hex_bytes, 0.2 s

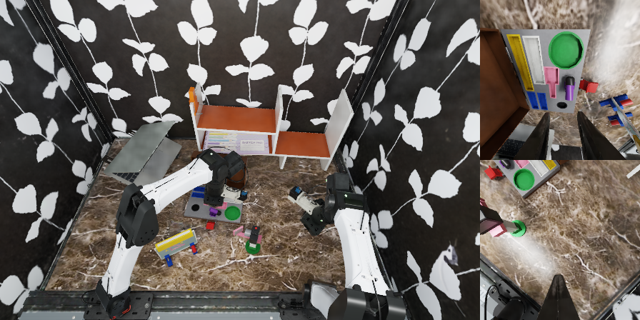R 221 730 356, -29 91 29, 71 0 70, 0. L -82 775 457, -9 99 11, -11 10 -99, 41. Camera 882, 1 76 65, 100 -2 0

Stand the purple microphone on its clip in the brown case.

800800800800800800FFF7FE7F37FF7F980B801968
